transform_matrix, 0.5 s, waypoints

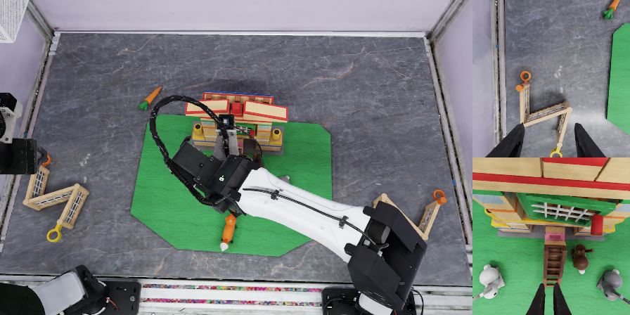R 289 9 123, 60 -3 -80, -2 -100 3, 10. L 266 415 195, 41 -1 -91, 0 -100 1, 52. Camera -1 -28 863, 38 3 -93, 3 -100 -2
right matrix: 0.802 -0.016 0.597 0.289 0.003 -1.000 -0.031 0.009 0.597 0.027 -0.802 0.123; gripper: 0.010
left matrix: 0.914 0.005 0.405 0.266 0.009 -1.000 -0.008 0.415 0.405 0.011 -0.914 0.195; gripper: 0.052

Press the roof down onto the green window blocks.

right matrix: 0.758 -0.060 0.649 0.292 -0.049 -0.998 -0.035 0.003 0.650 -0.005 -0.760 0.083; gripper: 0.009
left matrix: 0.913 0.013 0.408 0.267 0.015 -1.000 0.000 0.415 0.408 0.006 -0.913 0.195; gripper: 0.053
